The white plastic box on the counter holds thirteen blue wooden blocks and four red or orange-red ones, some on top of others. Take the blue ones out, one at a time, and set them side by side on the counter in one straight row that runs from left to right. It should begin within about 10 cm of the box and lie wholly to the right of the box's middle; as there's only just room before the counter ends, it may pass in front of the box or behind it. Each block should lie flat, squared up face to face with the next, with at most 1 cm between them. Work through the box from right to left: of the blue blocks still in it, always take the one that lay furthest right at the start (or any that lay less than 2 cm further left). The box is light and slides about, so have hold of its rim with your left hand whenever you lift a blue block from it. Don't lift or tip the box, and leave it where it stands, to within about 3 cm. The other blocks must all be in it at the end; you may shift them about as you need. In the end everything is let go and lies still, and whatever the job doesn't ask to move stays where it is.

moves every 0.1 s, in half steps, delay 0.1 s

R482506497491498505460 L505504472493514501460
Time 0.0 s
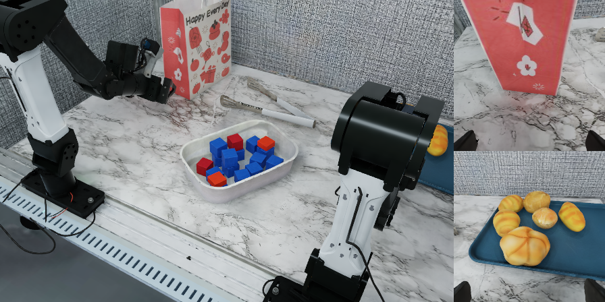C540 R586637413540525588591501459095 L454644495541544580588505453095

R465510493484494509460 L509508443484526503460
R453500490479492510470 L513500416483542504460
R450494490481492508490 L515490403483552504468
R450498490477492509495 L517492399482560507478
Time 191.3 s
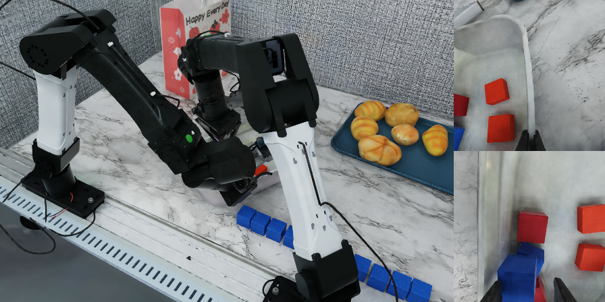C540 R499647437516598516563502422044 L515652406560561552547525415005

R501540489494500500500
R503536479490500498500
R504536481489500496500
R506536479489500496500
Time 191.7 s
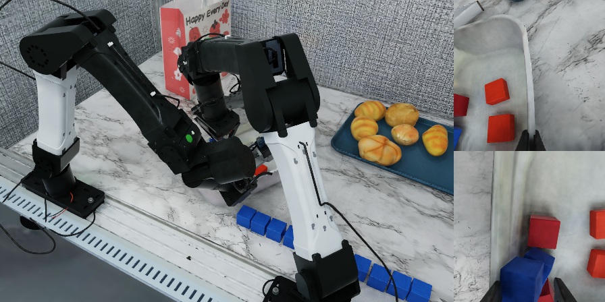C540 R499648438515597518563505422044 L515652406560561552547525415005

R506536479487498498500
R507536481489498496500
R506534479489498496500
R504534481487498498500
R506534479487498498500
R506534479487498498500
R504534481487498498500
R504534481487498498500
R504534481487498498500
R503534479487498498500
R500500500500500500500
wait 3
R500486497
R502470496497500500500
R500462497
R500456503501500502500
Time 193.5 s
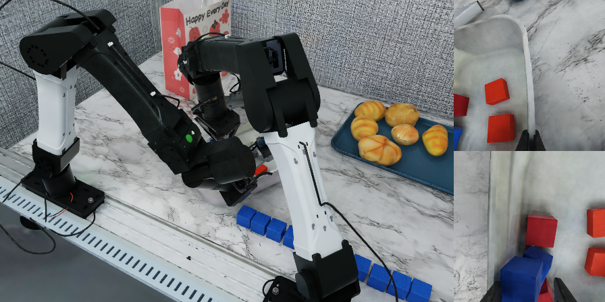C540 R499646437515597517562504422044 L515652406560561552547525415005

R498468504
R498480501
R497482505
R496482508
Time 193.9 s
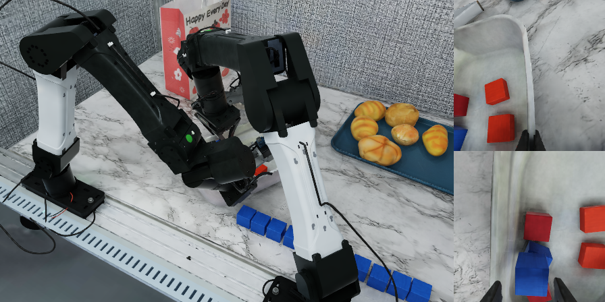C540 R499644436516598516562503422044 L515652406560561552547525415005

R495482510
R495482510507500502500
R495482510
R498486507
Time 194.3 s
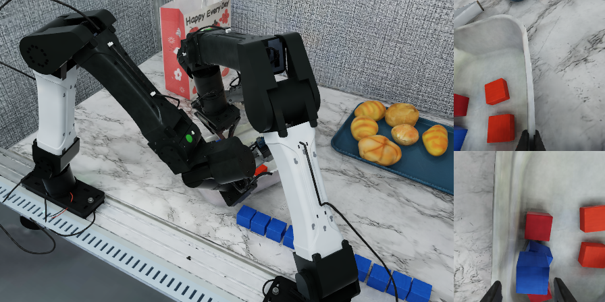C540 R499643437515597516562503422044 L515652406560561552547525415005

R500488506
R500490503
R500492503
R500492503
R500492503
R500492503
R501492504
R503492503
R503492503
R501494502
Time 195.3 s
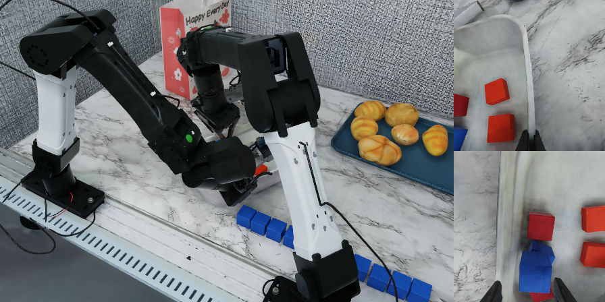C540 R499642437515597518562505422044 L515652406560561552547525415005

hold
hold
hold
hold
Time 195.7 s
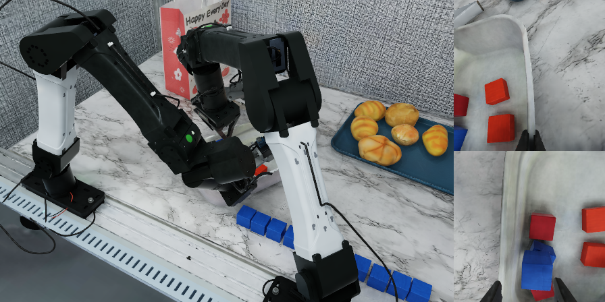C540 R499641438515597519562506422044 L515652406560561552547525415005

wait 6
R501510489493500498500
R503518479487502498500
R503524479485504497500
R503528482485504497500
R501528486487502498500
R498526491489502499500
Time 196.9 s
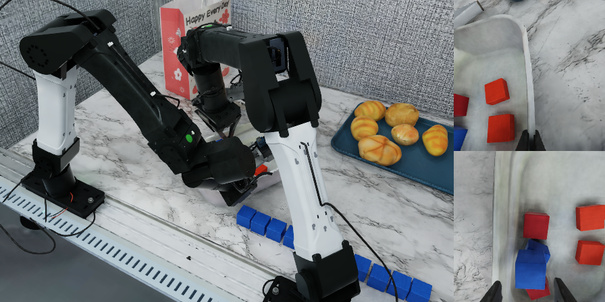C540 R499642436516597516561503421044 L515652406560561552547525415005

R498526491489502499500
R498526491489502499500
R496526493489500499500
R496526495492500499500
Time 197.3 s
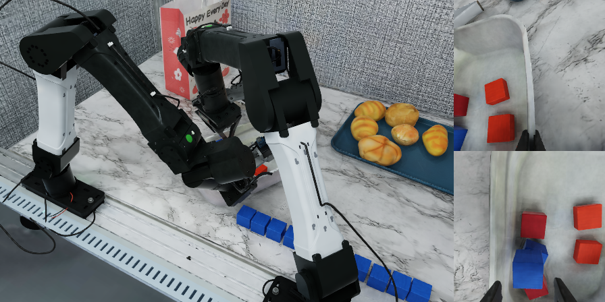C540 R500642436516597515561502421044 L515652406560561552547525415005

R496524495492500499500
R498516494493500501500
R497506497
hold
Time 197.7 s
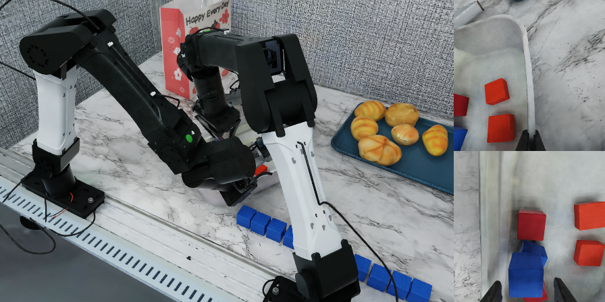C540 R499645435517598511561499421044 L515652406560561552547525415005

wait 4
R501504502
R500506503503500500500
R500512503
R498520504
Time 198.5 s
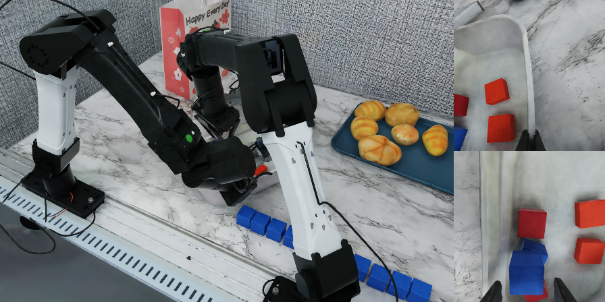C540 R499645436516598512561500421044 L515652406560561552547525415005

R501532502
R503542500
R503542497
R502536499499500498500
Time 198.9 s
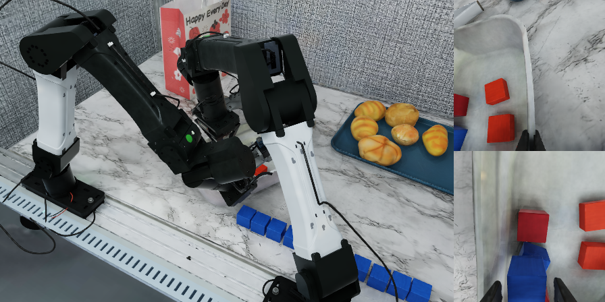C540 R499649435516598511561499421044 L515652406560561552547525415005

R500524503
R500518503
R500512503
R500506503
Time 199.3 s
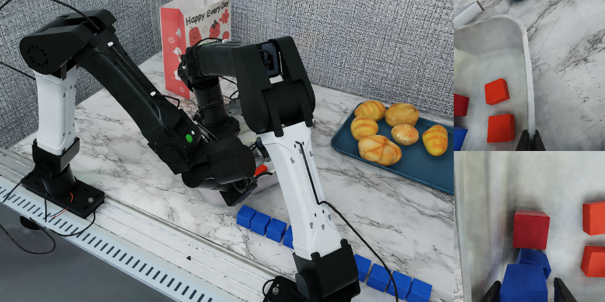C540 R499652435517598511561498421044 L515652406560561552547525415005

R501506502
R501506502
R501506502
R502506499
R502506496
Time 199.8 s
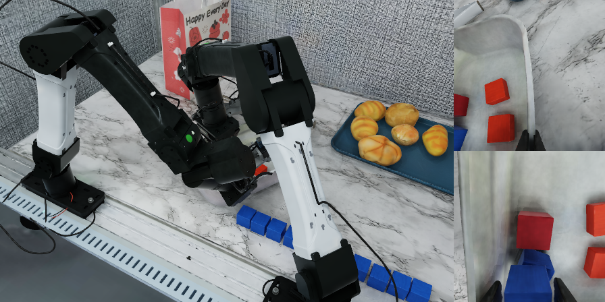C540 R499652436516598512561499421044 L515652406560561552547525415005

R503504497
hold
hold
hold
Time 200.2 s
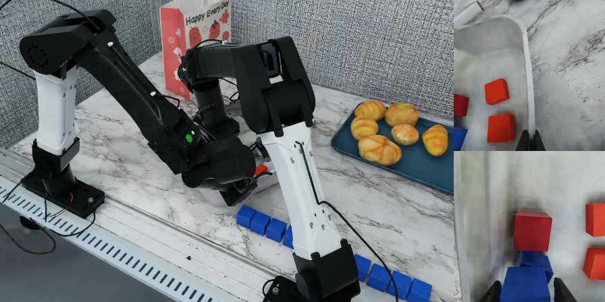C540 R499652435516598511561499421044 L515652406560561552547525415005

R500500500502500499471
R500498500502500499471
R500498500502500499485
R503498500500500500486
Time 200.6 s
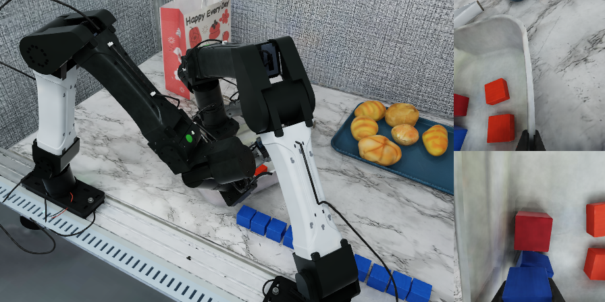C540 R499652435516598511561499421030 L515652406560561552547525415005

R503498500500500500486
R503498500502500499486
R505476490497500497490
R510454481493500495490
R514412491497502497490
R512372508504502502490
R561380522508512504490
R616408520507522502490
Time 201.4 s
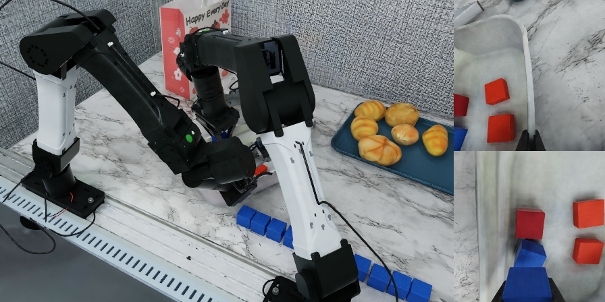C540 R499640437516598512560500420030 L515652406560561552547525415005

R667448490500532500490
R678462469500536500490
R646466434503534500490
R612464421508532501490
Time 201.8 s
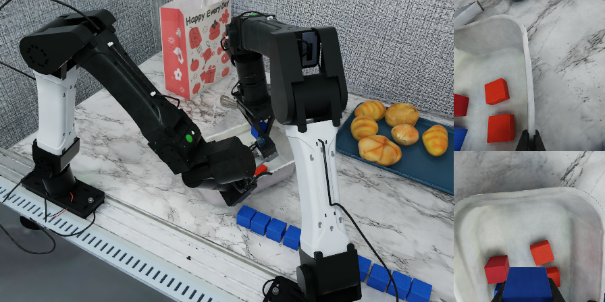C540 R529638432520598503540495408030 L515652406560561552547525415005

R588466399510534502490
R583468390513540502490
R589474380511548501490
R591476376511552501490
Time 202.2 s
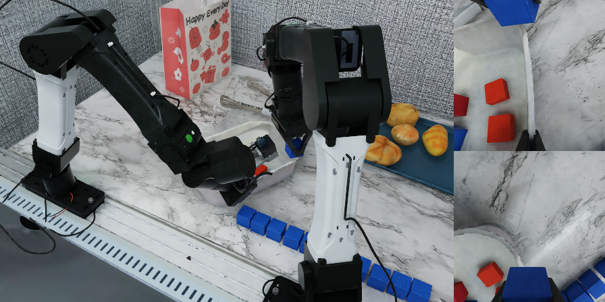C540 R544637412520598498522493403030 L515652406560561552547525415005

R591480373511554501490
R590482371510552499490
R590484371510550499490
R589486373507548499490
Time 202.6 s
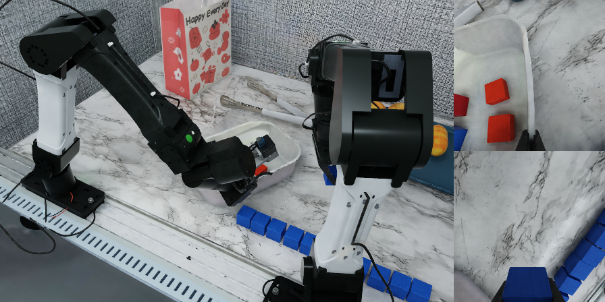C540 R560635389520598494492496400030 L515652406560561552547525415005

R585488378507542499490
R581488382504536499490
R571496392503526497490
R566502402502518499490
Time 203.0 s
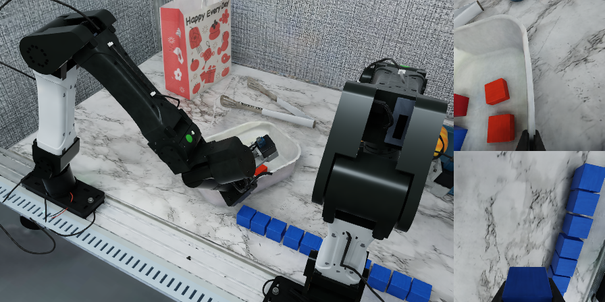C540 R575635369519598492462500407030 L515652406560561552547525415005

R561514409502510499490
R564520414503508497490
R556524429505500496490
R551526446505496496490
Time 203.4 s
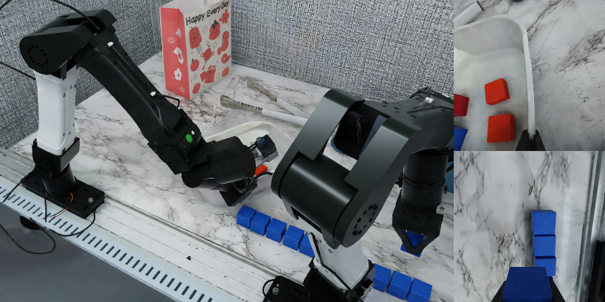C540 R585639351516598486448496415030 L515652406560561552547525415005

R535528476506488495490
R521530498507486496490
R510528512507486496490
R507524515506490498490
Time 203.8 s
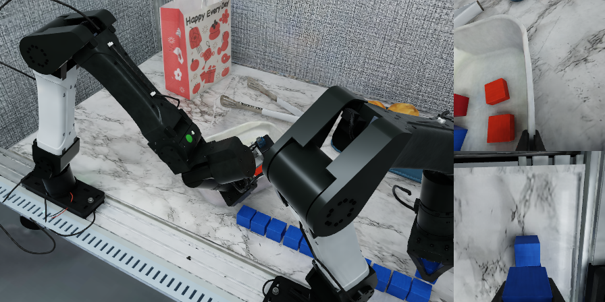C540 R587645346515598485449495414030 L515652406560561552547525415005

R507512515507492496490
R509502514507494496490
R509496514507494496490
R508494512506494498490
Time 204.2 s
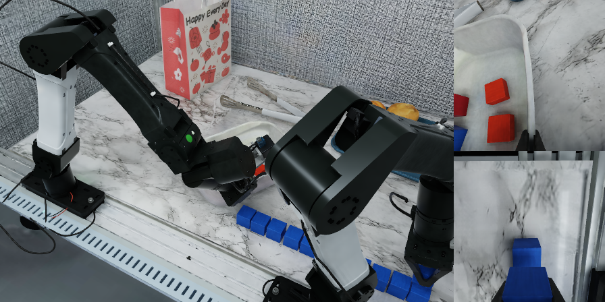C540 R587647346516598486450496414030 L515652406560561552547525415005

R505494512507494499490
R503496510507496499490
R503494510506496498490
R505494509
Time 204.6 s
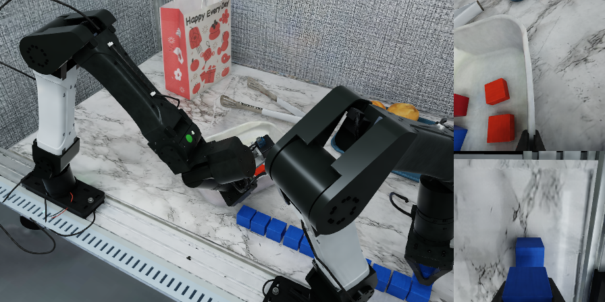C540 R587648347516598488451497413030 L515652406560561552547525415005

R504494505
R504494502
R504494502
R504496502
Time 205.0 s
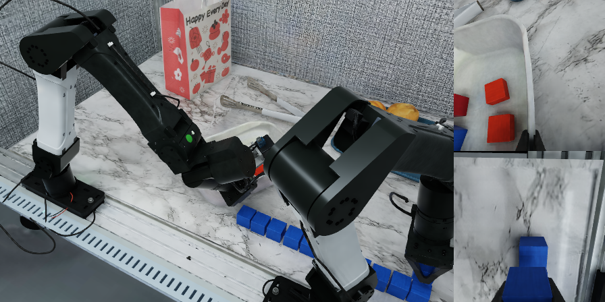C540 R588647347516598489452498412030 L515652406560561552547525415005

hold
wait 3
R528500490502500496490
R553500479502500493490
R567522464
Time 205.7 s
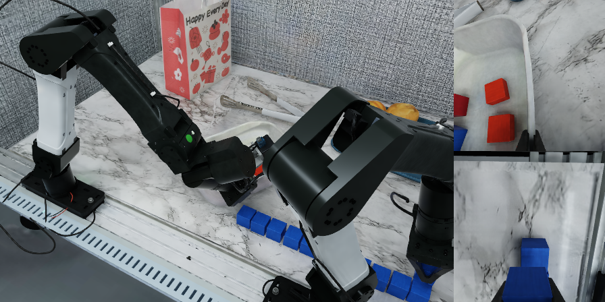C540 R589647346518598490452499413030 L515652406560561552547525415005

R566544460
R537562476498492501490
R509572492500492503490
R488568505498492504490
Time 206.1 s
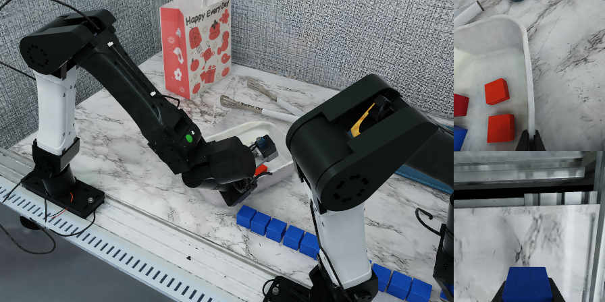C540 R598653340519598489450500414030 L515652406560561552547525415005

R487556506500494503490
R491540505
R493534501500498503490
R490526501
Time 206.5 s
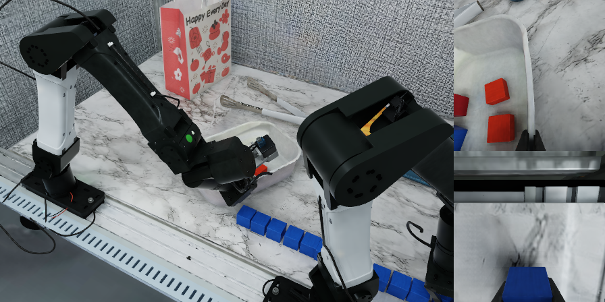C540 R597659341519598489451500413030 L515652406560561552547525415005

R489522499
R486518499
R485518497500500506490
R483518499498500507490
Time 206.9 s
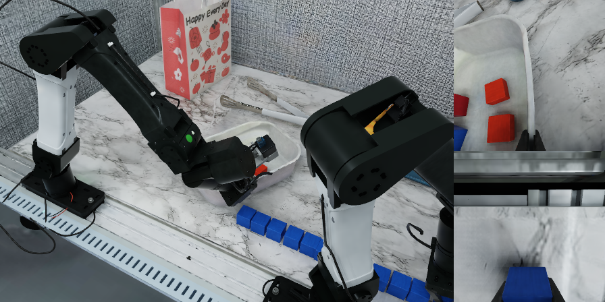C540 R598659341520597490451500413030 L515652406560561552547525415005

R482518497498500507490
R485516497498500507490
R490508498
R494504500
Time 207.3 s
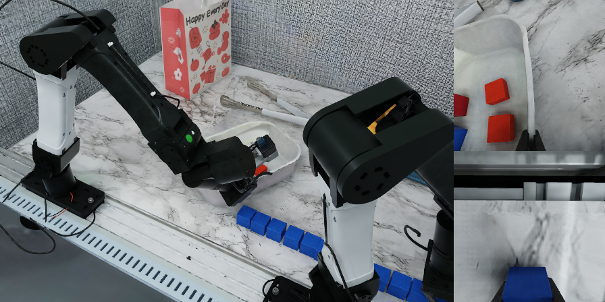C540 R596661341518598489452499412030 L515652406560561552547525415005

R494504500
R494504500
R494504500
R494504500
R494504500
R496504498
R494504500
R496504498
R496504498
R496504498501500502515
R496504498501500502515
R497502500501500502512
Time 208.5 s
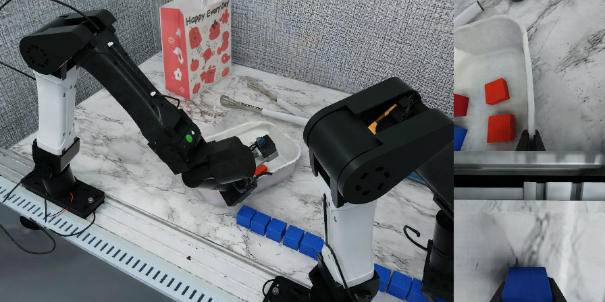C540 R595663341515598489452497412044 L515652406560561552547525415005

R510492502
R510492502
R510492502
R499472498500500503500
R489450496498500507500
R491416511498494501500
R501386526501490492500
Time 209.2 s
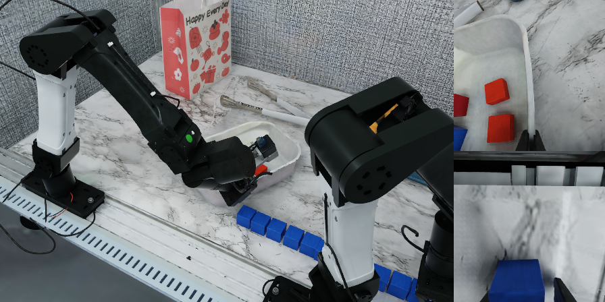C540 R593659340512599488453495412044 L515652406560561552547525415005

R484398555502478487500
R463424574501470492500
R442454583497462497500
R442462583496464495500
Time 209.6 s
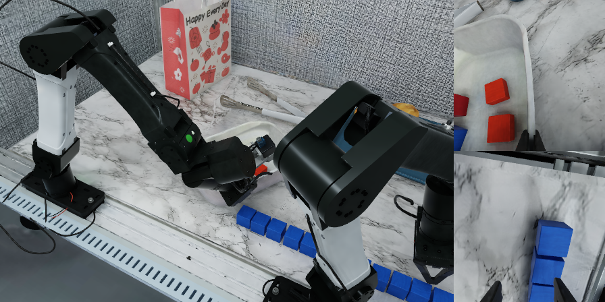C540 R588649353517598493471498404044 L515652406560561552547525415005

R452458585499462490500
R457454592504460486500
R456452600506454485500
R453454608507448486500
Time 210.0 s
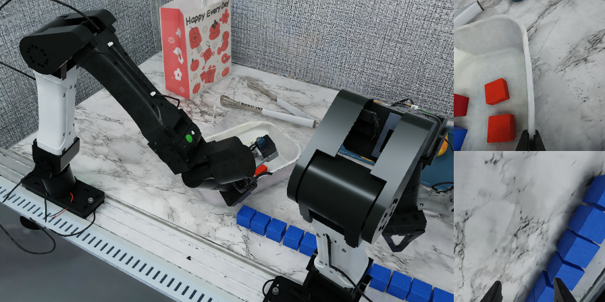C540 R576646369519598498500498400044 L515652406560561552547525415005

R446456622507440486500
R440456630507432486500
R436454638510426487500
R437454642512420487500
